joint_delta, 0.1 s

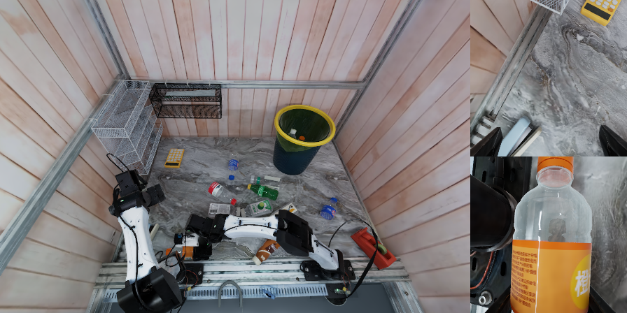R joints 77 134 104 -35 -20 -10, 74 236 27, -23 47 -85, 97 7 -22, 57. L joints 28 62 57 -54 1 1, 243 428 181, 48 23 -85, 45 -89 2, 90. Camera -110 87 895, 62 -2 -78, -3 -100 1

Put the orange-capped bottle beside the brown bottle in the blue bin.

R495498503491501500460 L500500500500500500501
